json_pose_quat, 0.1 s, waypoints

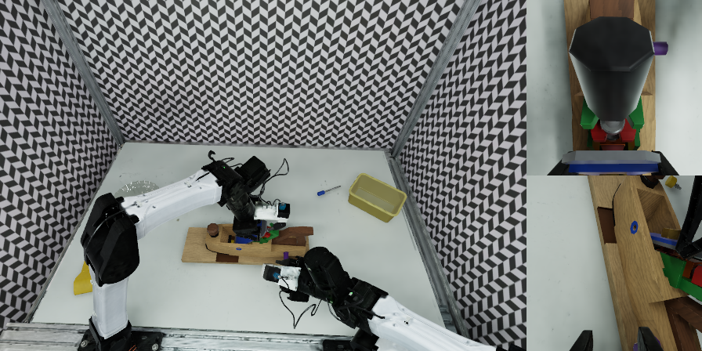R 174 -89 96, 46 66 -60, 87 -21 44, 33. L 282 -25 121, 0 -32 -95, -100 2 0, 52. Camera -110 -51 817, 65 2 -76, 4 -100 1
{"right": {"position": [0.174, -0.089, 0.096], "rotation": [0.084, -0.640, -0.625, -0.439], "gripper": 0.033}, "left": {"position": [0.282, -0.025, 0.121], "rotation": [0.116, 0.690, -0.705, 0.116], "gripper": 0.052}}

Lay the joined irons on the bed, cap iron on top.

{"right": {"rotation": [0.087, -0.643, -0.622, -0.438], "gripper": 0.034}, "left": {"position": [0.282, -0.024, 0.120], "rotation": [0.114, 0.690, -0.705, 0.116], "gripper": 0.011}}
